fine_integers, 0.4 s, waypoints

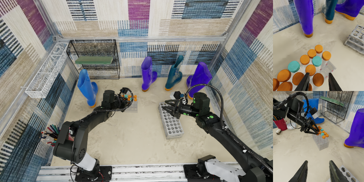R 290 -105 254, 47 83 -30, 87 -49 0, 39. L 400 116 141, 60 -63 -50, -70 -71 5, 31. Camera -114 60 889, 62 0 -78, -2 -100 -1
28980,-10520,25426,-18563,-10803,-13567,3918,40005,11560,14061,22371,-8837,12649,3146

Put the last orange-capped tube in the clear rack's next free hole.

29012,-10534,25421,-18605,-10668,-13608,4032,37058,14612,22061,22420,-8849,12675,3121
